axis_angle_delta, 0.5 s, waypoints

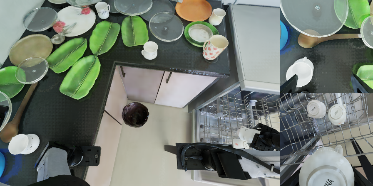R 92 -549 -112, 15 -11 -98, -87 46 -19, 75. L 96 454 152, 29 41 -87, 95 -23 21, 92. Camera 54 -3 553, 36 2 -93, 2 -100 -1

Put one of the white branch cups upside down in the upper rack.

right position: -9.2 -11.7 -8.5; rotation: -0.43 0.79 -0.44 25.2; gripper: 7.1
left position: -5.6 -1.3 -3.4; rotation: -0.04 1.00 0.03 12.5
